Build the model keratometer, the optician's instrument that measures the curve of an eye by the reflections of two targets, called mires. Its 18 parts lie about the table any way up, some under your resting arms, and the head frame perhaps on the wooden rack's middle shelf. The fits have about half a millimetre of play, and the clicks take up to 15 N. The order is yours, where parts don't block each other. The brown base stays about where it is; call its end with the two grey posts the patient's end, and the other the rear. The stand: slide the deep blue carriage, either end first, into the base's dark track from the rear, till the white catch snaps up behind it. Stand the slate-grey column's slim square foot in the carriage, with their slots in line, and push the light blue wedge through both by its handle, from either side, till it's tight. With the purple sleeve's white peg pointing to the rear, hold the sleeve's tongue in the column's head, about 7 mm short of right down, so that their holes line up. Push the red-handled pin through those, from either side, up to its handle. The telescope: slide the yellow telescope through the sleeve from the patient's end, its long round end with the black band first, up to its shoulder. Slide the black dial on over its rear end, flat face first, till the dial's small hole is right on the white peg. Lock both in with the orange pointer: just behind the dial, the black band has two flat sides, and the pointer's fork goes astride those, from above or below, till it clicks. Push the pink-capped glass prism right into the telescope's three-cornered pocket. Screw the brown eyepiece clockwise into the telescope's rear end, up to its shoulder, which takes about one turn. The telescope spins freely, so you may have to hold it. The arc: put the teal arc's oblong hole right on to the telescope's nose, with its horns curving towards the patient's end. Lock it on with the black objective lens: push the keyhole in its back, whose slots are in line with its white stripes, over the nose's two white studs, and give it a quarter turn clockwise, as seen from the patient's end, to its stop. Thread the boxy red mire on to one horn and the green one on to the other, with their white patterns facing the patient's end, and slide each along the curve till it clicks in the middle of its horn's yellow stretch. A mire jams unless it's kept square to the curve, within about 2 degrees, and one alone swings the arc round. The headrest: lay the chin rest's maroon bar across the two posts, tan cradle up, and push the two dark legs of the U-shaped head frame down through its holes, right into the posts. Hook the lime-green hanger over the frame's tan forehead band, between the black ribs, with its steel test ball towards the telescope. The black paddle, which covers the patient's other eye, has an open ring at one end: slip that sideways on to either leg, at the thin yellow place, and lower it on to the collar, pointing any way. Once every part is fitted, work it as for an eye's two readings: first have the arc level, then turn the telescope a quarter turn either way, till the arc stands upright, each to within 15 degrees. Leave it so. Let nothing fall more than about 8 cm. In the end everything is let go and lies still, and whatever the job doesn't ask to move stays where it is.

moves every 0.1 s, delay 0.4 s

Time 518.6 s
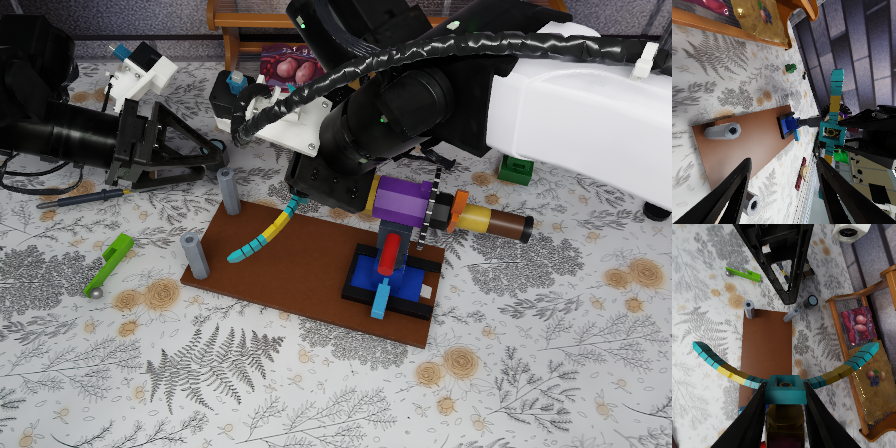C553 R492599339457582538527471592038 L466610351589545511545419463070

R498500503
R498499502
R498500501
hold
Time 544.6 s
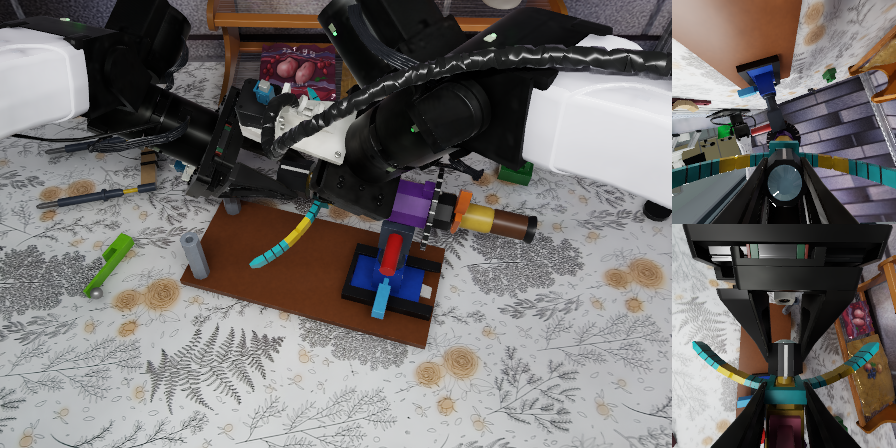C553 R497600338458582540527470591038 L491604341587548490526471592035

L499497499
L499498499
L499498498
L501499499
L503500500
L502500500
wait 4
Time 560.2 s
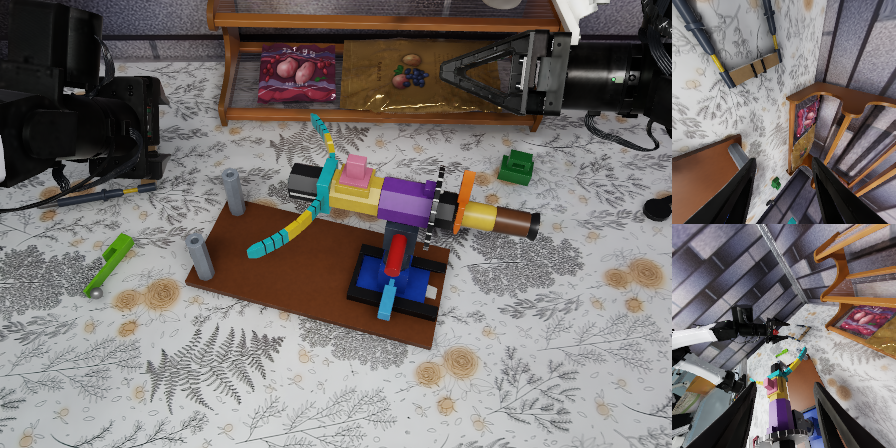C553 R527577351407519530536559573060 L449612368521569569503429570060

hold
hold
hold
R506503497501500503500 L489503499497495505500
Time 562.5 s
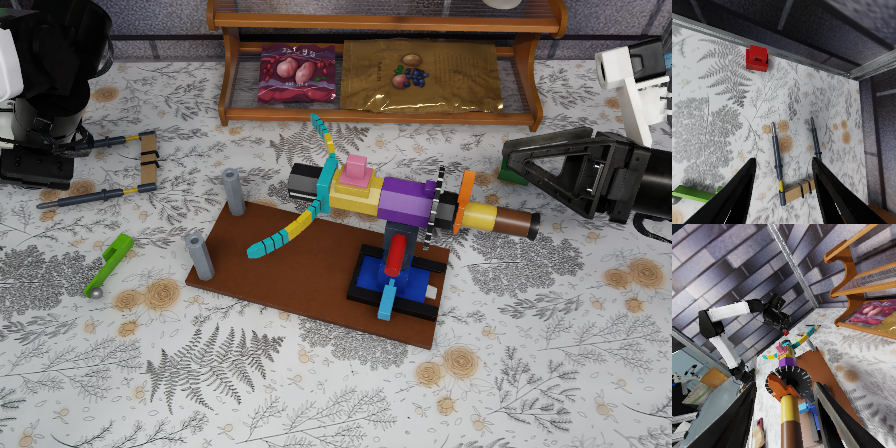C553 R540588335404502529524559577060 L410618360445579528495463593060

R500513503 L461511488479497522500
R501507503 L465514488481498519500
R501501503 L471513489483500516500
R501502503 L479508492486500512500
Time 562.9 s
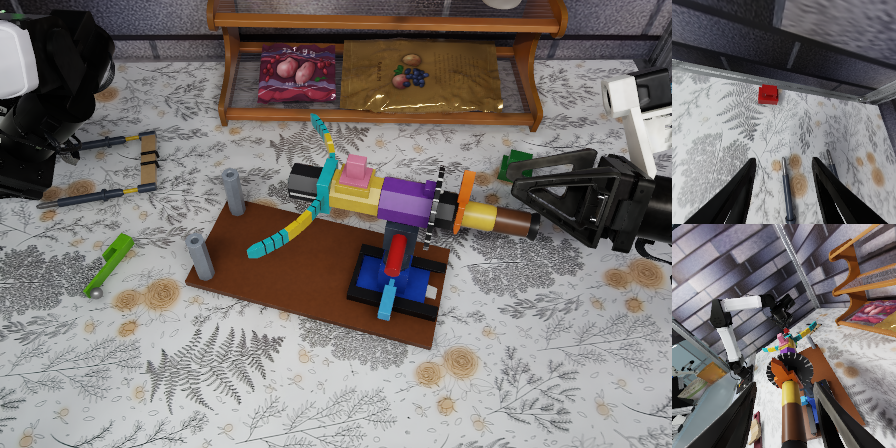C553 R541592331404500528524555580060 L399621358428568512494476597060

R500503504 L484506494490501509500
R501504504 L486505495492501507500
R501504503 L487505495494501505500
R500503503 L488507494494501504500
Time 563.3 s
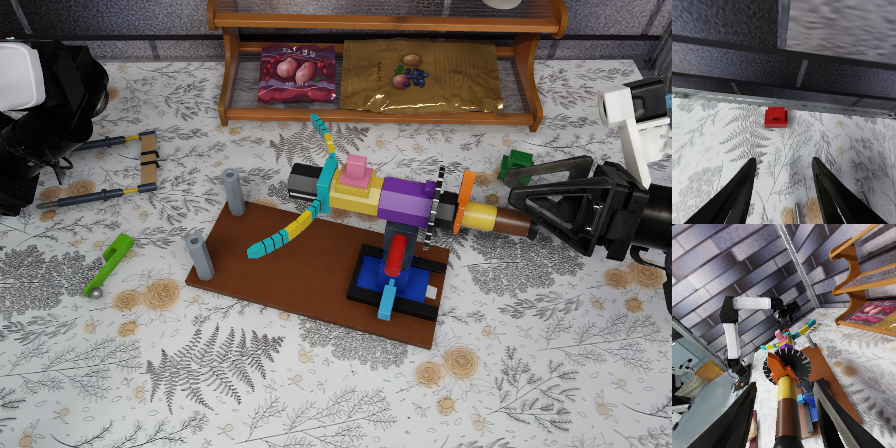C553 R541594331404500528523553581060 L388627357417556499492491599060

R500501502 L490509493493501504500
L491511491493501504500
L492512490492501504500
L492513489492501504500
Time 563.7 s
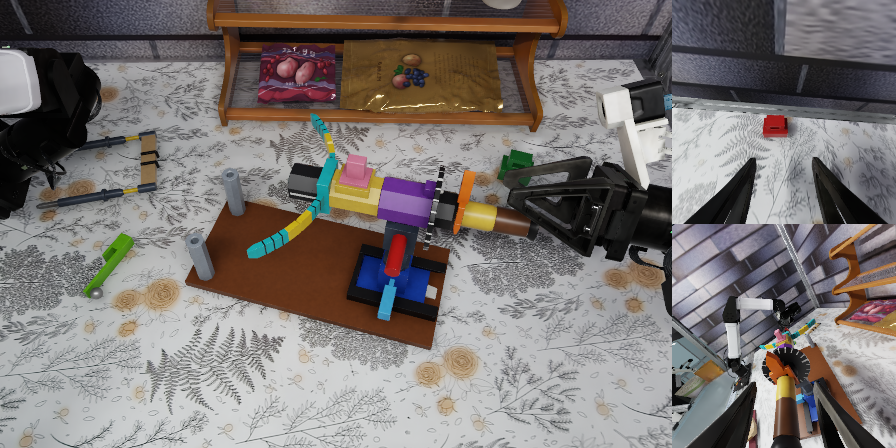C553 R541595331404500528523553581060 L383628357415552496492494600060

L493510490493501503500
L496508489493501503500
L498506490493501503500
L499505490493501503500
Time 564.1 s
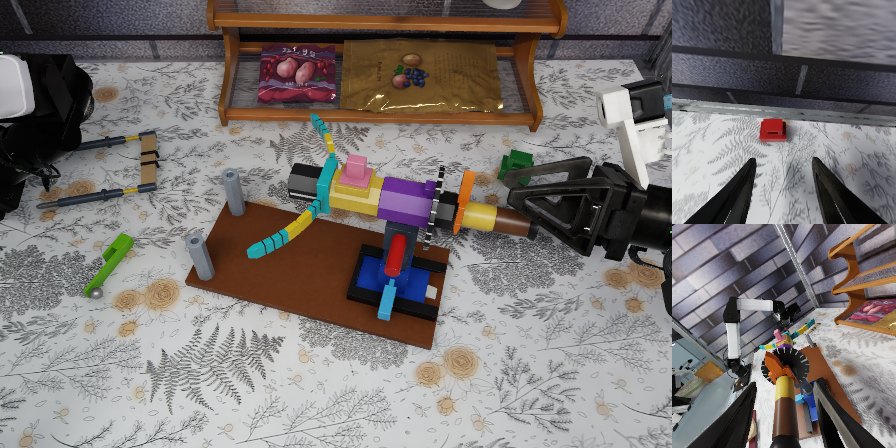C553 R541595331404500528524554581060 L381630358414551496492494600060

L499505489493501503500
L499505489493500503500
L499504491494500502500
L499502494496500502500
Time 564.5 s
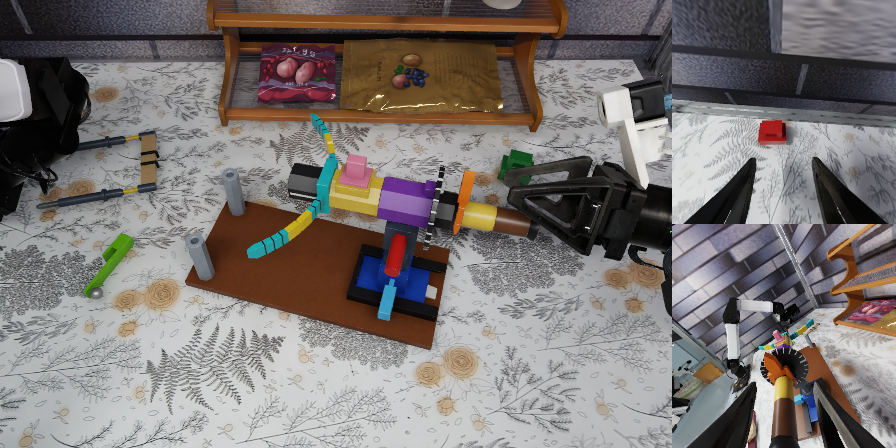C553 R541595332404500529524554581060 L380631358414551496492495600060

L500500495497500501500
L500500496
L501499498
hold
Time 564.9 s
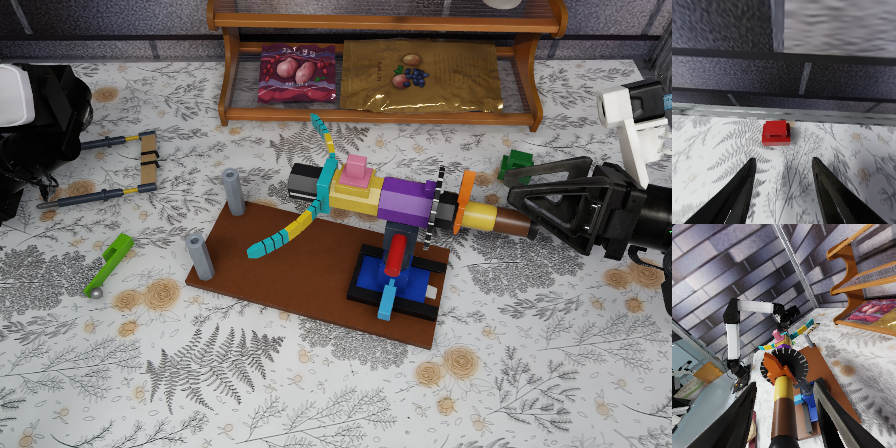C553 R541595332404500529524554581060 L379632356413549495493498600060

hold
hold
hold
hold
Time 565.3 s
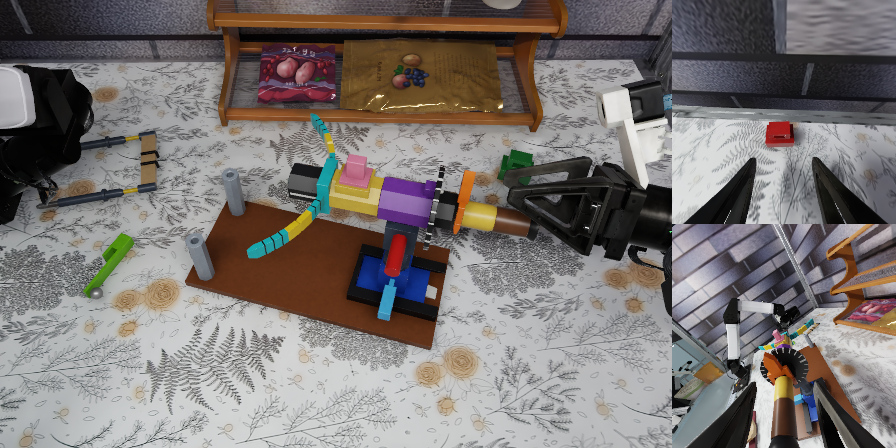C553 R541595332404500529524554580060 L379632355413548493493500600060

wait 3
R499503498 L492505502502500499500
R499505497501500499500 L483510504503500498500
R498508495502499499500 L477514503503500498500
R498509494503499498500 L474513502503500498500
R498507495504499498500 L483509504503501498500
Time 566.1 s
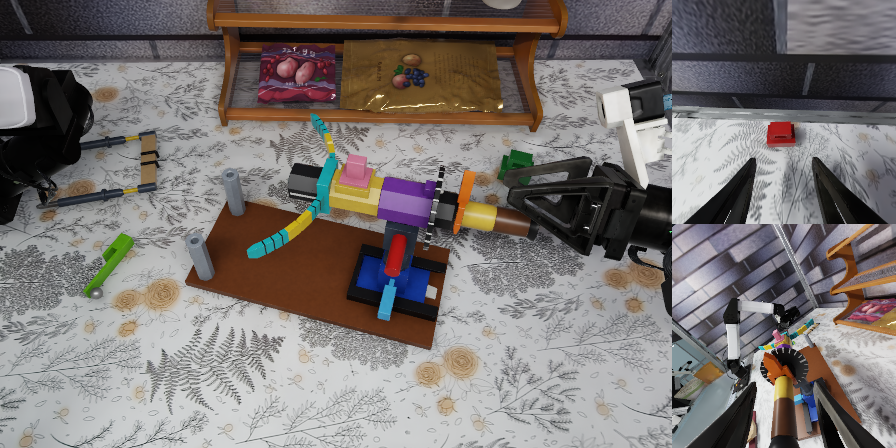C553 R541595332404500529524554580060 L379632355413548493493501600060

R498507495504499498500 L487508506503501498500
R497507494505499498500 L489508507503502498500
R497507493504499498500 L489509505502501498500
R497506494504499498500 L489510501
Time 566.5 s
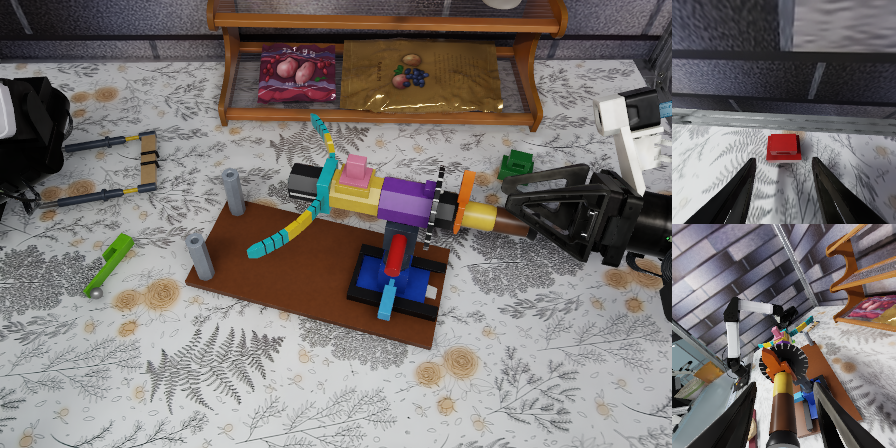C553 R541597331404500529524555580060 L373636353413548491491501600060

R497505495505499498500 L490509501
R497504494505499498500 L492510501
R497504495505499498500 L494509502
R498504495504499498500 L496506504502501497500
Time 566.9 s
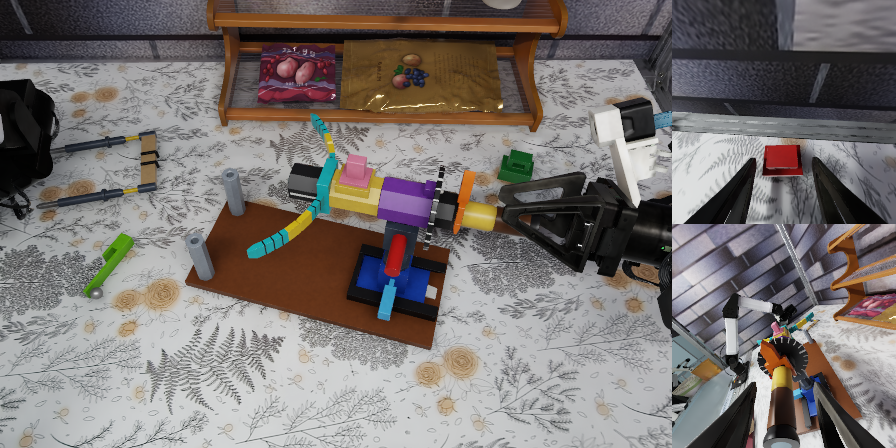C553 R541599330404501529525553581060 L369637353413548492491501600060

R498504495505499498500 L498505504502501497500
R497504494504499498500 L500505504502501497500
R497503494505499498500 L500505504502501497500
R498501495504499499500 L500505504502501497500
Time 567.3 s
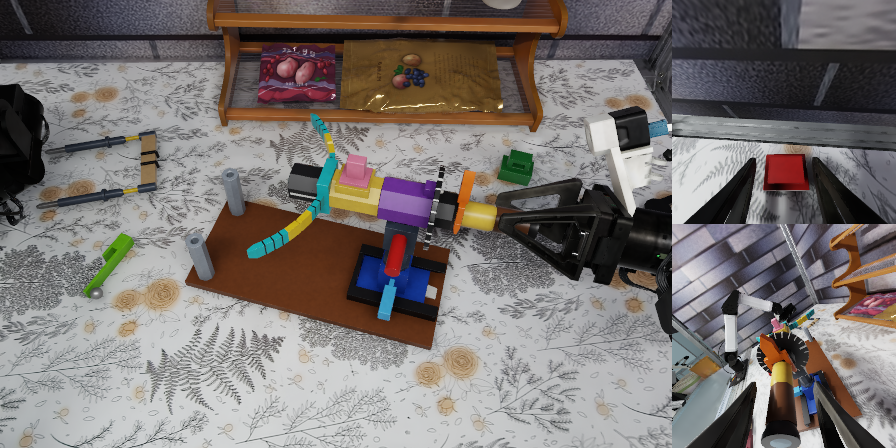C553 R540601329404502528525552582060 L366639352413548491491502600060

R499499496504500499500 L500505504502500497500
R499498497504500499500 L500504503
R499497498504500499500 L500503502
R499497498504499499500 L500502502501500500460
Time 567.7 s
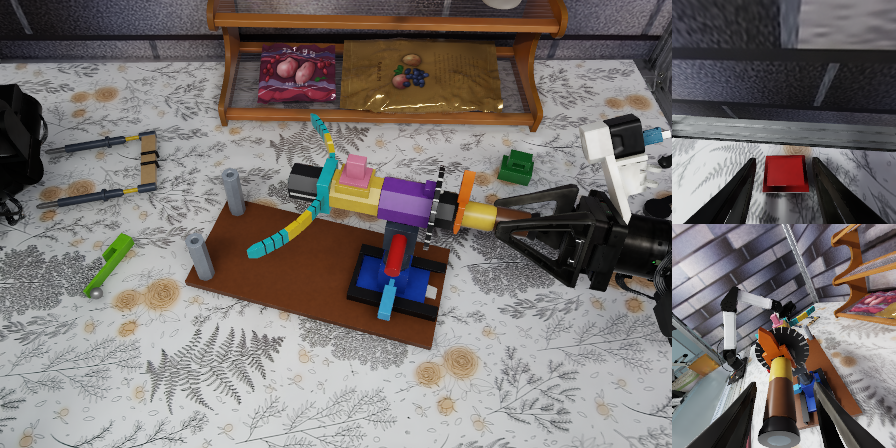C553 R540603328404503527525551583060 L366639352413548491491502600060

R499497497504499499500 L500501502501500500460
R499498498 L500500502500500500460
L500500501500500500460
L500500501500500500460
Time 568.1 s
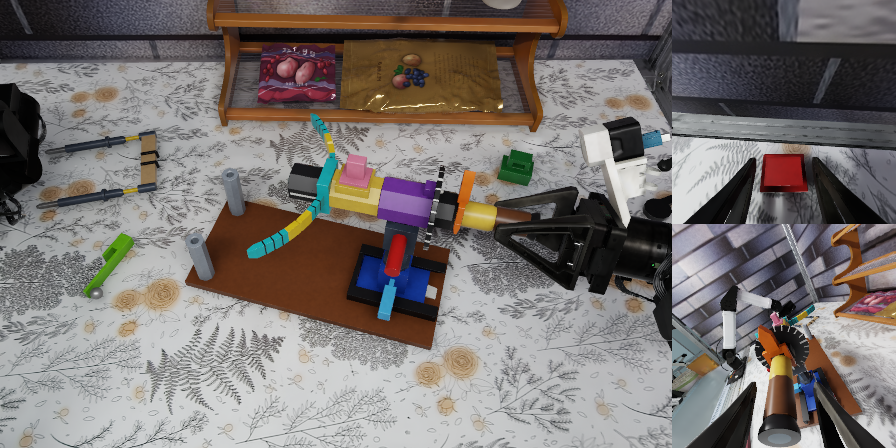C553 R540603328404503528525550583060 L366640353414550492491501600051

R500501500499500501460
R500501500499500501460
R500500500499500500460
R500501501499500500477
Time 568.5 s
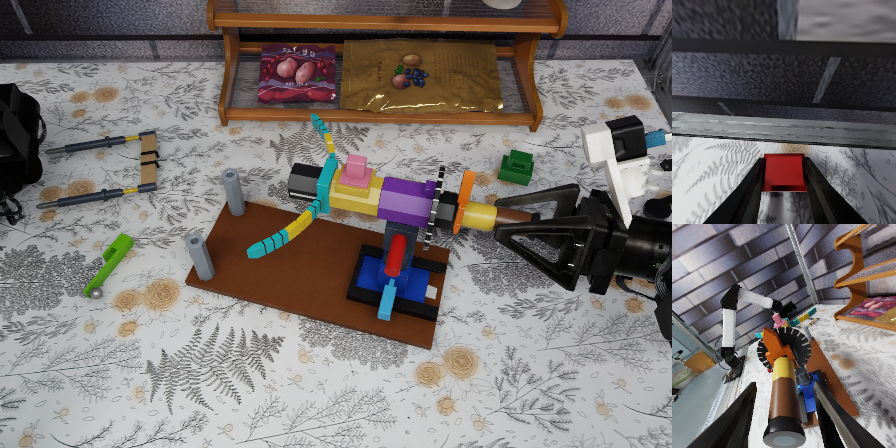C553 R540602327404502528526547585060 L366640353414551492491500600043

R500501501499500500478
R500501501499500500478
R500500501499500500478
hold
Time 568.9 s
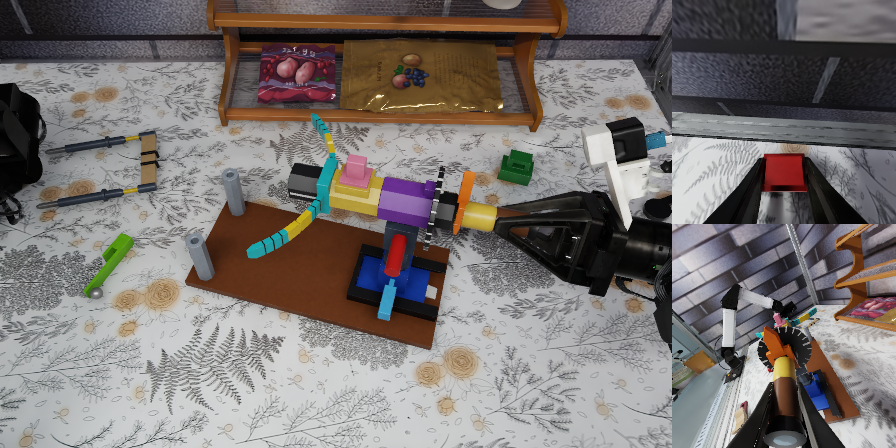C553 R540602327404502528526546585024 L366640353414551492491500600043

hold
hold
hold
hold
hold
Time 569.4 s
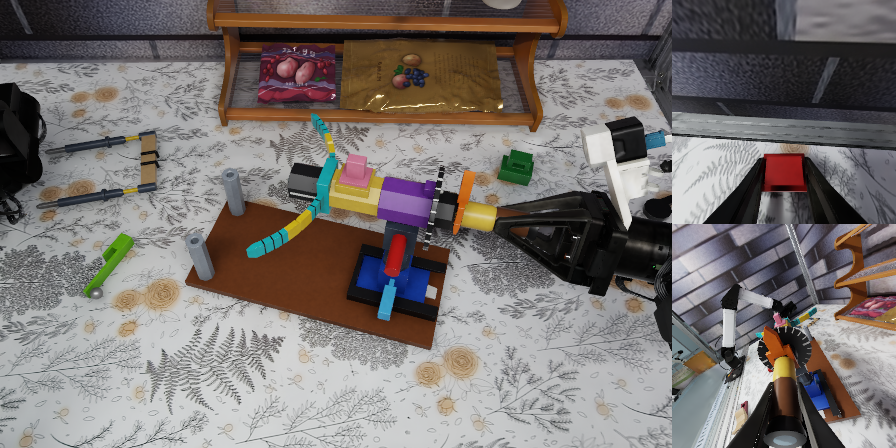C553 R540602327404502528526547585024 L366640353414551492491500600043

hold
hold
hold
hold
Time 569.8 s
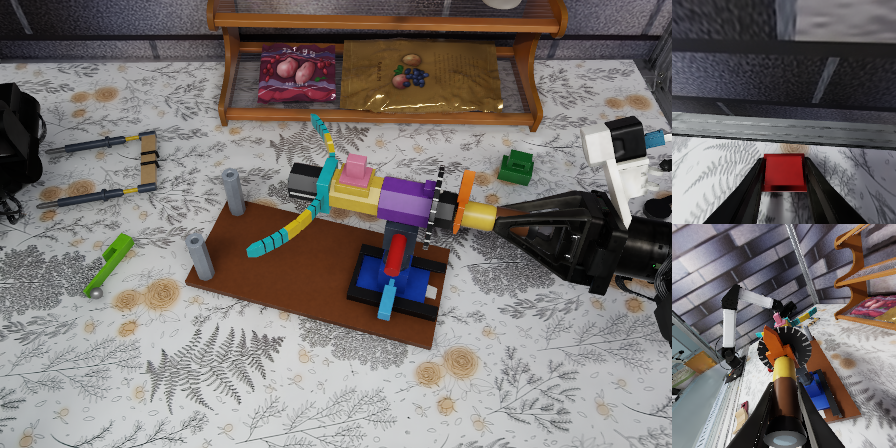C553 R540602327404502527525547584024 L366640353414551492491500600043

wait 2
L500500500500500500514
L500500500500500500510
L500500500500500500509
hold
L499497501
L499497500
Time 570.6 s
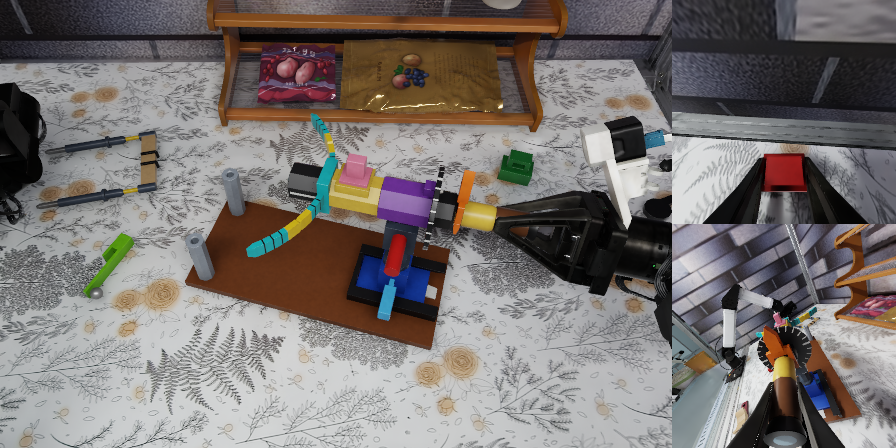C553 R540602327404503527525547584024 L366640353414551492491500600043

L499497500
L499497500
L499494501
L499491501
L499491501
L499492501
L499492500
L499493500
L499493500
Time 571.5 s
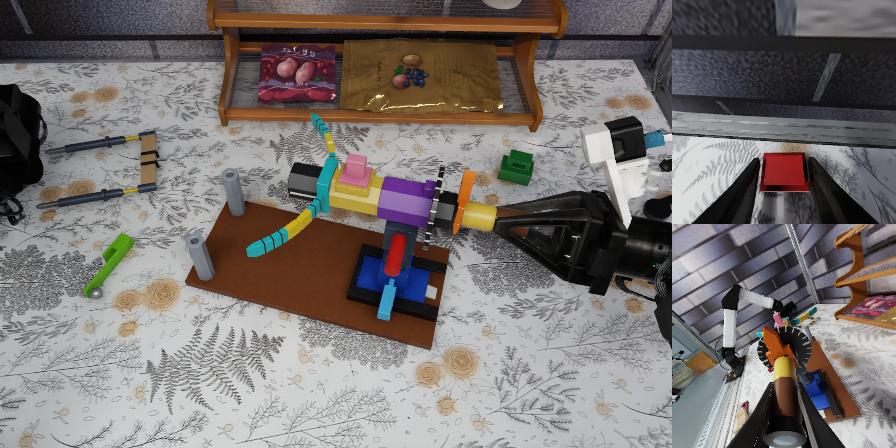C553 R540602327404503527525547584024 L366641353414551492491501600053

L499493501
L499493501501500501460
L499493501501500501460
L499494501501500501460
L499494501501500501460
L499494501501500501460
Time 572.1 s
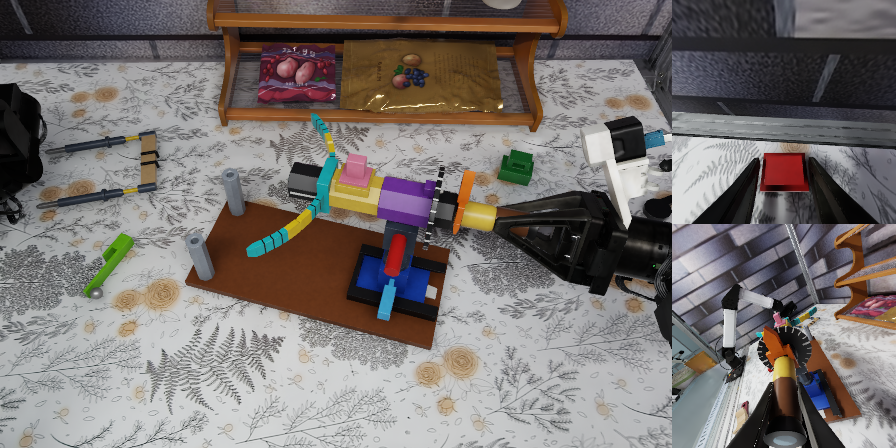C553 R540602327404503527525547584024 L366640353414551492491501600048

L499495501
L499496500
hold
hold
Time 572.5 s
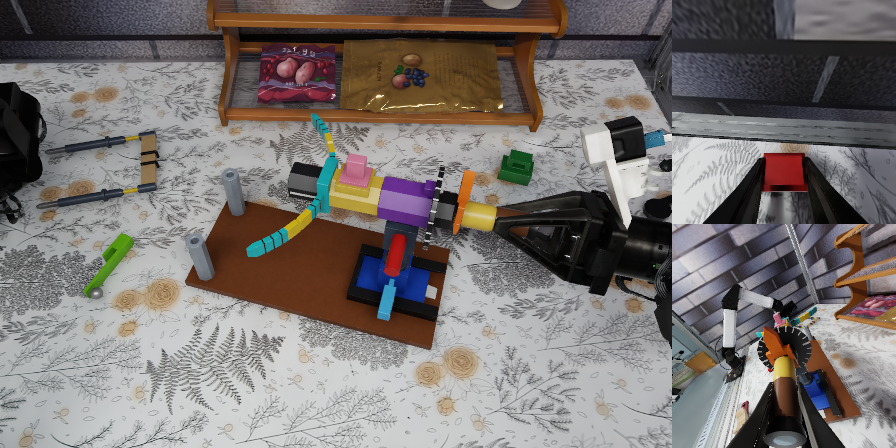C553 R540602327404503527525547584024 L366640353414551492491501600043

hold
hold
hold
hold
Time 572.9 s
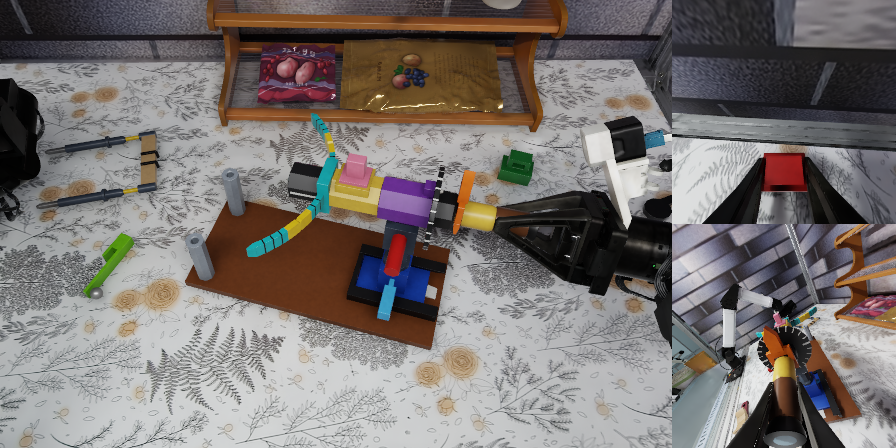C553 R540602327404503527525547584024 L366639353414551492491500600043

hold
hold
hold
hold
L500500500500500500514
L500501500500500500510
L500501500500500500509
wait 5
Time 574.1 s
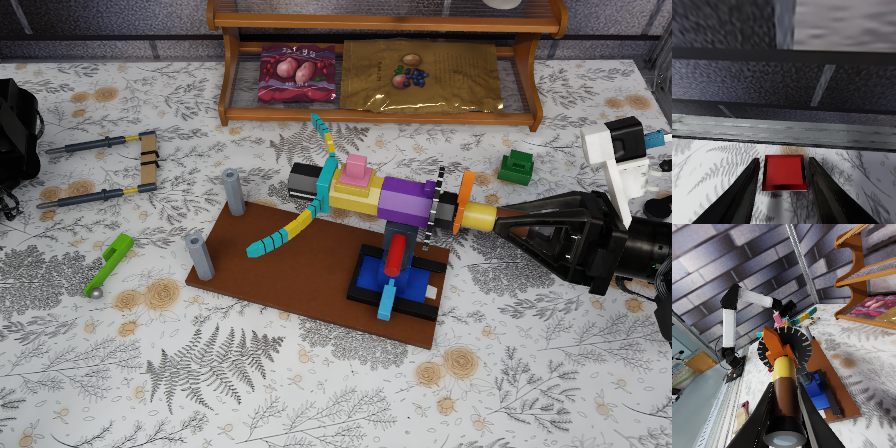C553 R540602327404503527525547584024 L366639353414550492491501600053

L500497501
L499492502
L499492501
L500493501
L500497500
hold
L501500500500500499460
L501500500500500499460
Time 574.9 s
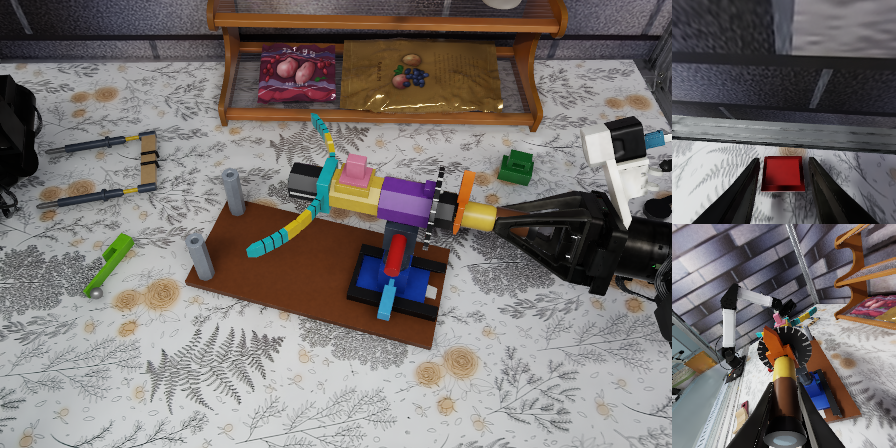C553 R540602327404502527525547584024 L365637354414550492491500600053

L500500500500500499466
L500500501500500499472
L500500501500500499471
L501500501501500499471
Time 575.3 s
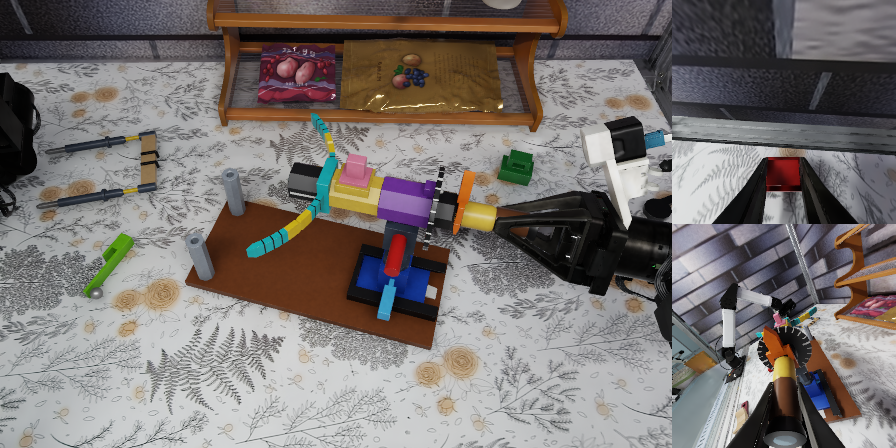C553 R540602327404502527525547584024 L365637354414550492491500600032

hold
hold
hold
hold
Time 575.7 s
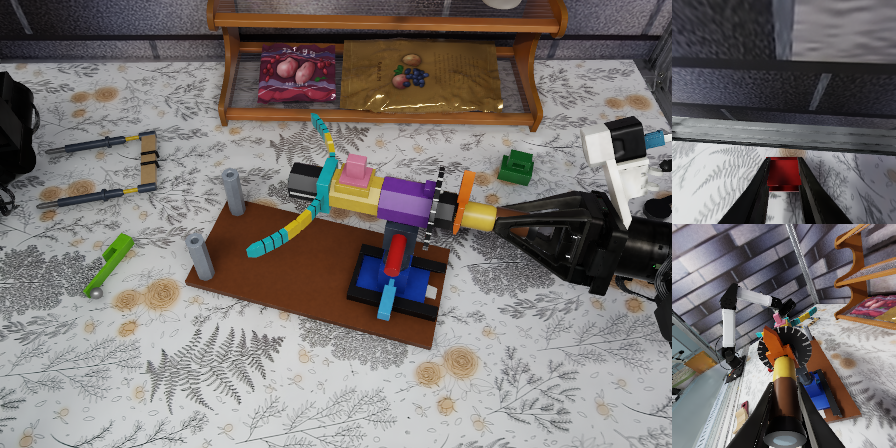C553 R540602327404502527525547584024 L365636354414550492491501600030

hold
hold
R500500500496500501490 L500489500
R500501500492500503490 L500478500
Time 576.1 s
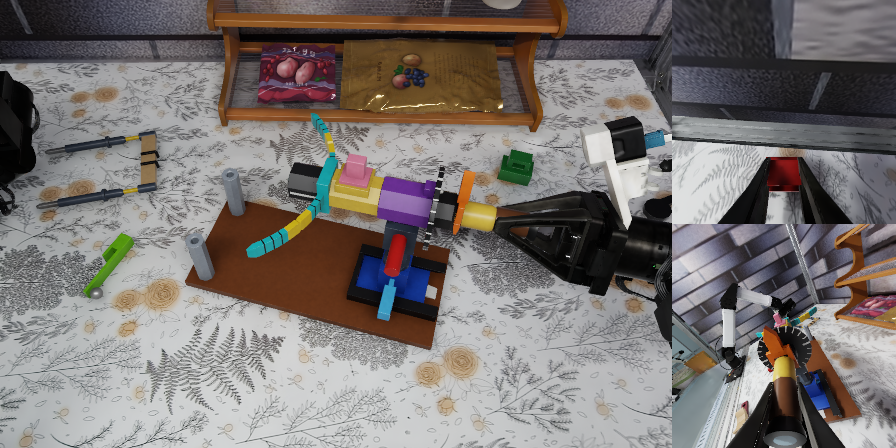C553 R540602327404502527525547584024 L365636354414551492491500600030

R500501500486500504490 L503465501498502501490
R500500500481500506490 L505456503496504501490
R500500501484500505490 L505466502496504501490
R500500501479500506490 L512473502490509499490
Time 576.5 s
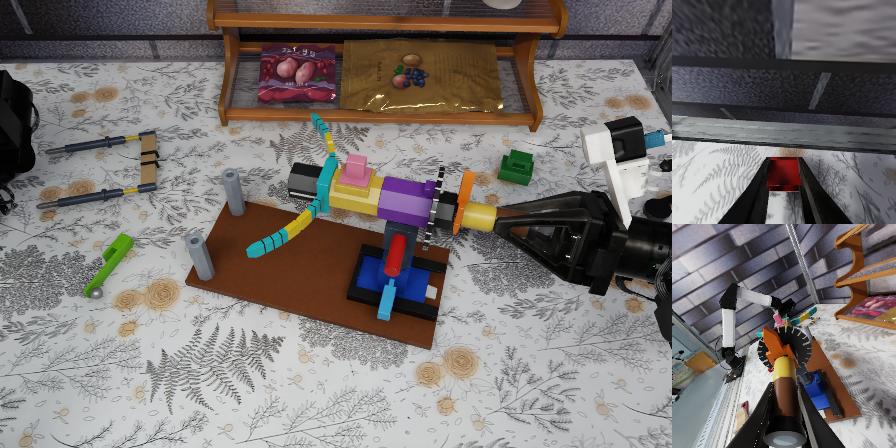C553 R540602327404502528525548584024 L365636354414551492491500600030

R500500501475500507490 L520479504484515497490
R500500501470500509490 L527480507481520495490
R500500501466500510490 L529479508481522493490
R500500501467500510490 L528480507482523493490
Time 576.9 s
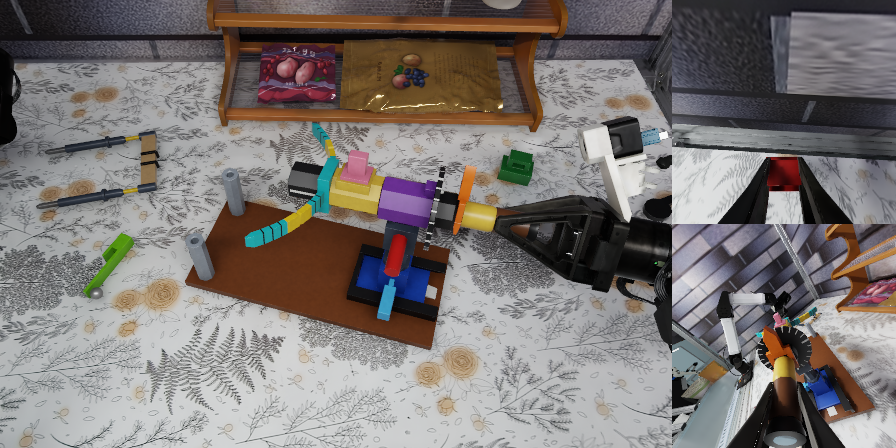C553 R540602327404502528524561576024 L366624354414551494493499600030

R501500501470500509490 L528483507482523492490
R500500501475500507490 L529487506482524492490
R500500501480500506490 L530490505482525492490
R501500501487500504490 L530491505483526493490
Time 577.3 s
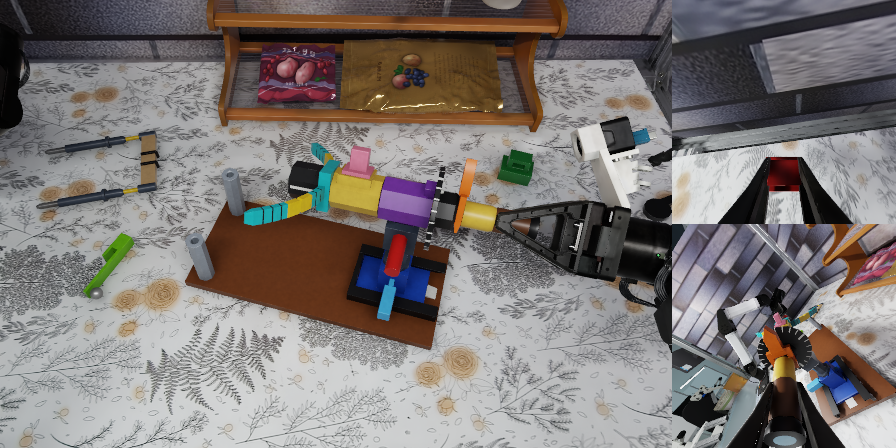C553 R540602327404502528519578559024 L372618355416554500508512599030

R500500501491500503490 L531492504484526493490
R500500501496500501490 L531494502485526493490
L531498500484527494490
L532500499485527494490
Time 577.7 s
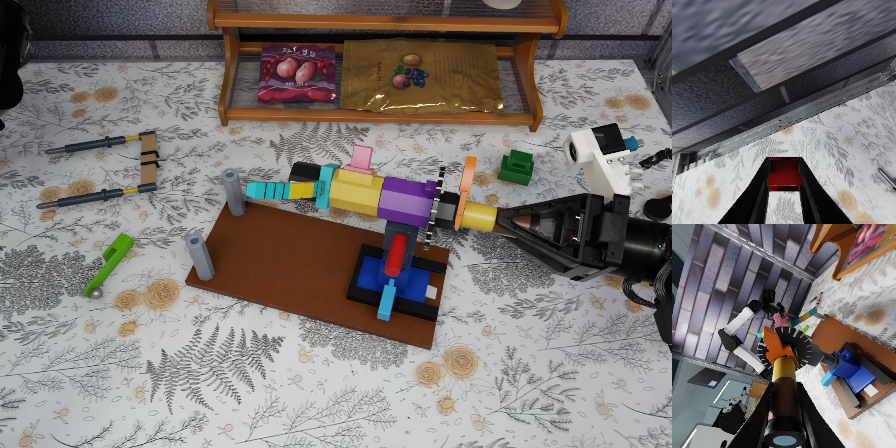C553 R540602327404502528513592536024 L381611357422561511533526591030

L532500499485528494490
L533500499486528494490
L533500499487529495490
L533501498488529495490
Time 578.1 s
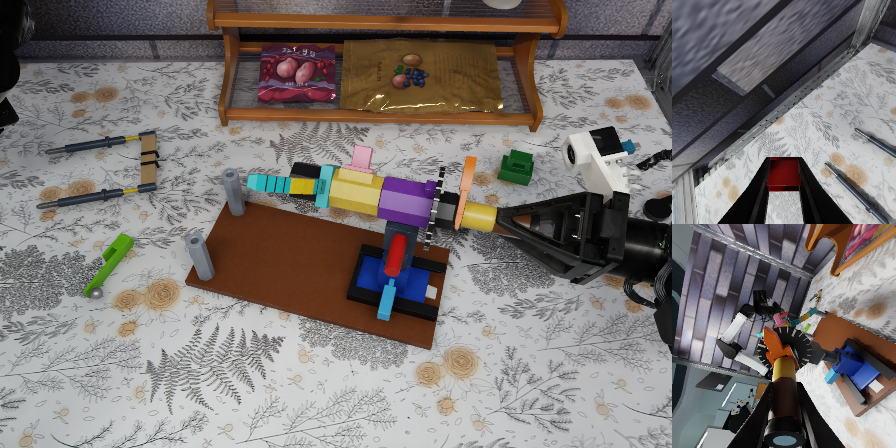C553 R540602327404502528511594531024 L388606357429567521553532578030

L534501498489529496490
L534500498491530496490
L535500498491530496490
L533500498493529497490
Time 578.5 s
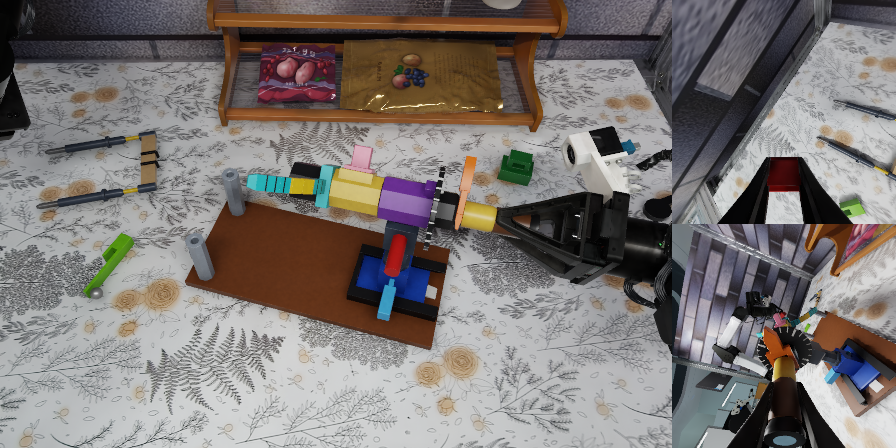C553 R540602327404502528511594531024 L398603356441574531575537555030

L530500500494526497490
L526503500495523498490
L519504502496516498490
L517505502497514498490
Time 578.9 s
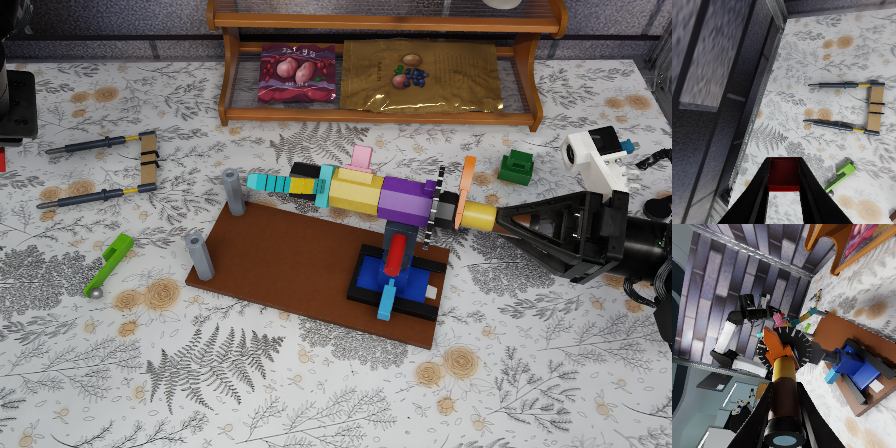C553 R540602327404502528511595531024 L406601354452579538587537533030

L515505502498512498490
L516503502499512498490
L516502502499512499490
L516502502499512499490
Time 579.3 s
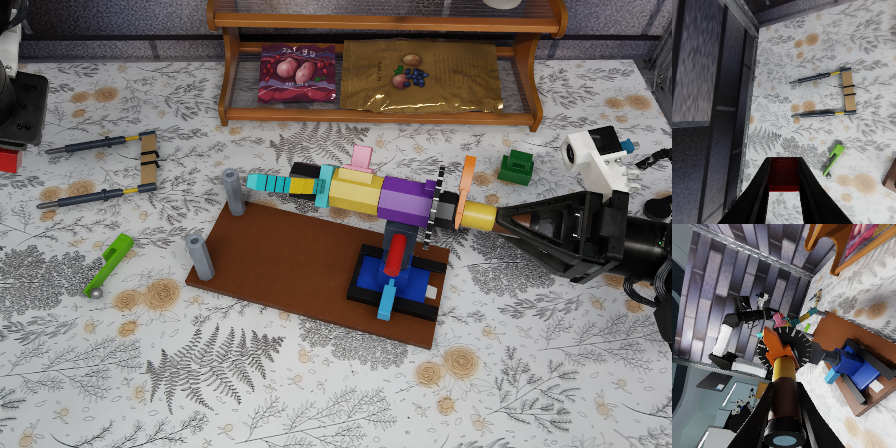C553 R540602327404502528511594531024 L413599353462582543592536511030

L516503502499511499490
L513505502499509498490
L510505503500507498490
L508506504500505499490
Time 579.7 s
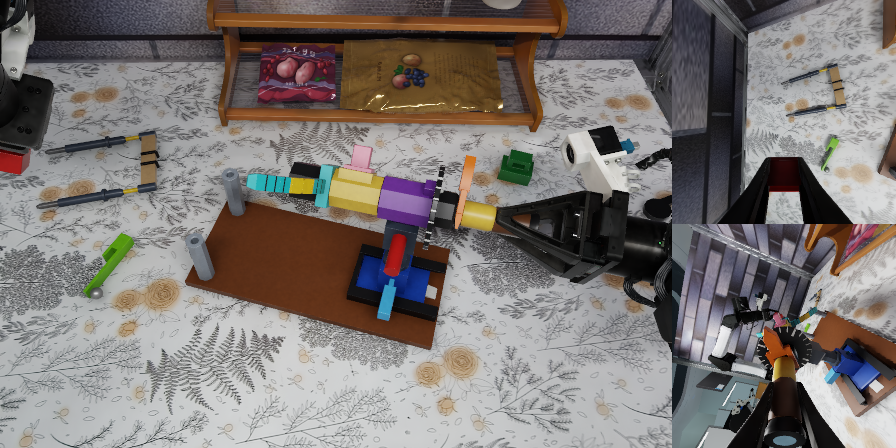C553 R540602327404502528511594531024 L415598352467583545593536503030

L506506505500503499490
L506505506
L506505506
L505505506
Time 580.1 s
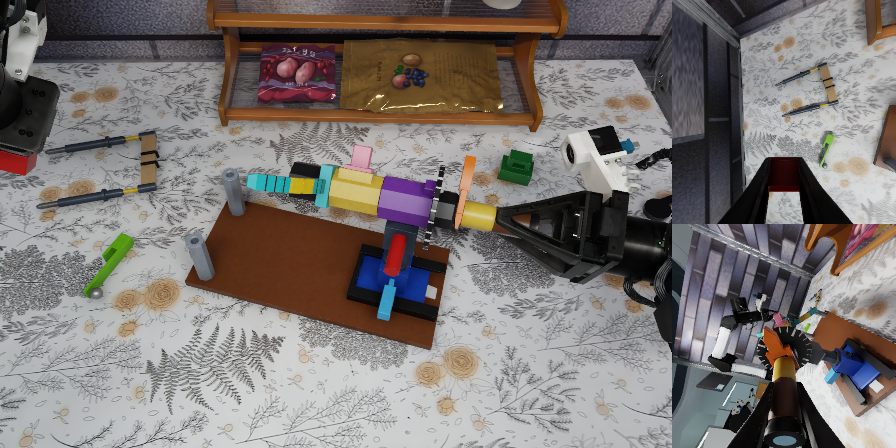C553 R540602327404502528511594531024 L418597351471583547593535496030

L504504505
L502504505
L501503504
L500503502
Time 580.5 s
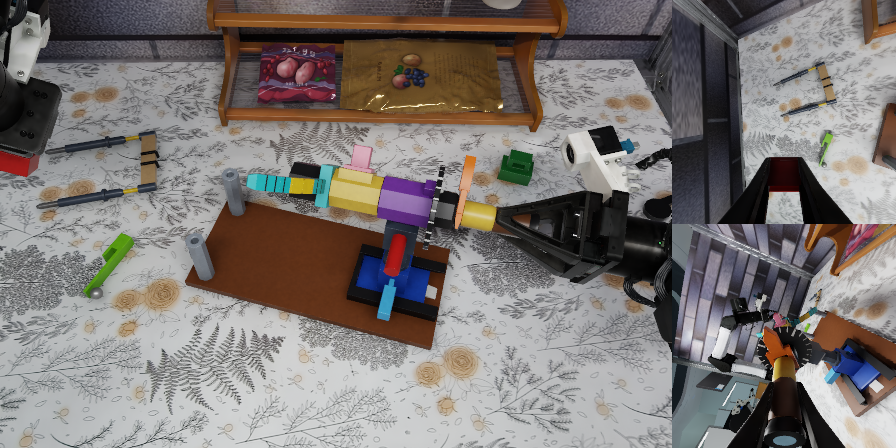C553 R540602327404502528511594531024 L419598351472584547594535494030

L500503501
L500503500
hold
hold
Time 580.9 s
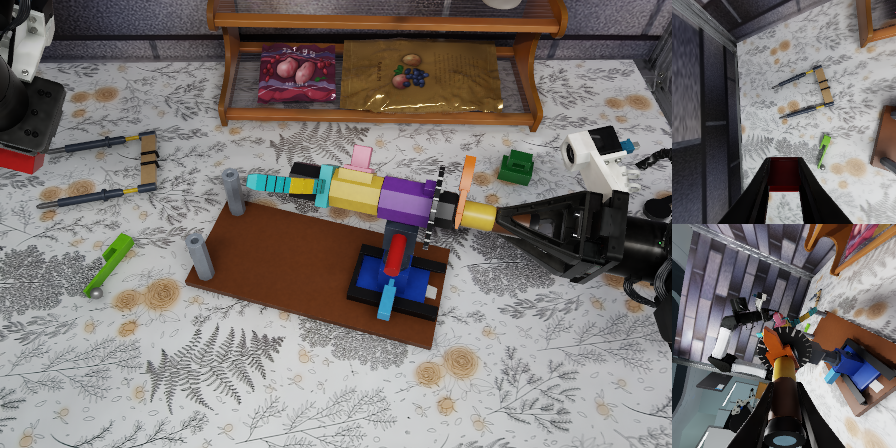C553 R540602327404502528511594531024 L419598352473583548594534494030

hold
L509497497500508500490
L518494494499516499490
L525490491500523499490
